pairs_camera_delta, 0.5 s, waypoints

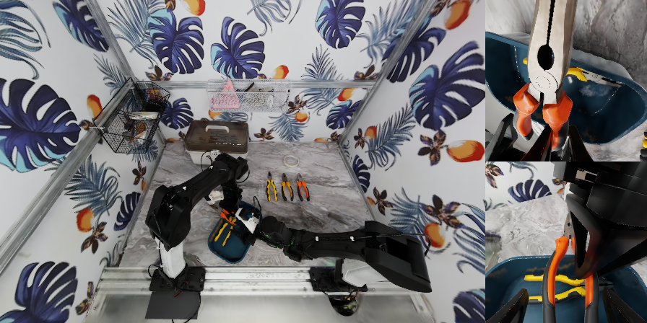R -20 246 683, -81 -10 58, 49 -67 57, 74. L -37 210 705, 9 85 52, 28 -52 81, 15. Camera 802, 0 -62 -78

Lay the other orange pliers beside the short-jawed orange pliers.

R: position x=+1 y=-1 z=+1 rotation rx=-0.1 ry=+0.2 rz=+0.0 grip=-63 | L: position x=+0 y=+1 z=-1 rotation rx=-0.3 ry=+0.0 rz=+0.1 grip=-15
